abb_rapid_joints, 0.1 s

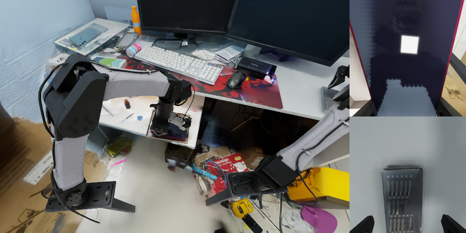R joints -55 127 140 -90 -1 -21, 269 -684 214, 15 -15 -98, -56 -83 4, 88. L joints -52 120 90 -65 -6 52, 245 36 47, 3 16 -99, -97 25 1, 73. Camera -89 14 578, 59 -7 -81, -7 -100 3
T_ROB_R: MoveAbsJ [-55.0,127.1,140.1,-90.0,-1.4,-21.2], vmax, fine, tool0;
T_ROB_R: g_MoveTo 87.6;
T_ROB_L: MoveAbsJ [-51.8,119.6,89.6,-65.5,-6.3,52.3], vmax, fine, tool0;
T_ROB_L: g_MoveTo 72.8;

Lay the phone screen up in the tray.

T_ROB_R: MoveAbsJ [-55.2,128.3,141.7,-91.5,-1.9,-21.7], vmax, fine, tool0;
T_ROB_R: g_MoveTo 87.1;
T_ROB_L: MoveAbsJ [-53.7,122.2,90.3,-64.0,-6.1,50.5], vmax, fine, tool0;
T_ROB_L: g_MoveTo 32.0;
